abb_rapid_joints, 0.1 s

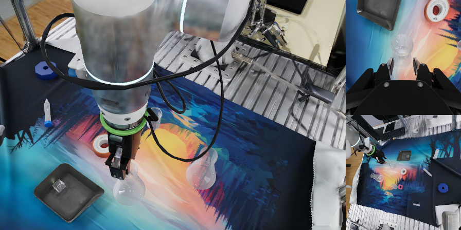R joints 13 -28 0 94 0 31 88, 654 39 157, -1 0 -100, -96 -26 1, 45. Camera 909 243 782, -56 -24 -79, -50 86 9
MoveAbsJ [12.7,-27.5,0.3,94.0,0.0,30.9,88.2], vmax, fine, tool0;
g_MoveTo 44.8;

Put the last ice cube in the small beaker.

MoveAbsJ [12.7,-26.3,0.3,93.0,0.0,29.2,88.1], vmax, fine, tool0;
g_MoveTo 44.0;
